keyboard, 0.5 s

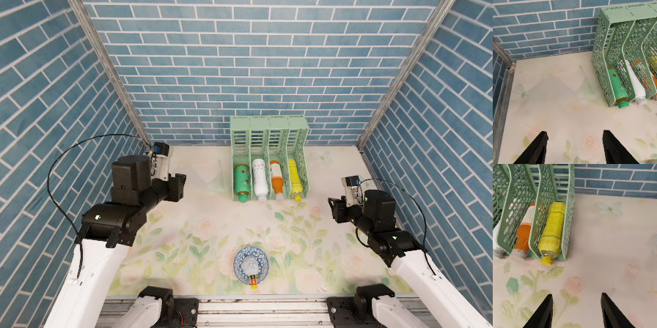R 321 621 357, -13 57 81, 99 0 16, 46. L -205 482 351, 11 56 82, 99 1 -14, 55. Camera 800, 1 77 64, 100 -1 0

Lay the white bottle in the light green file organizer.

esc
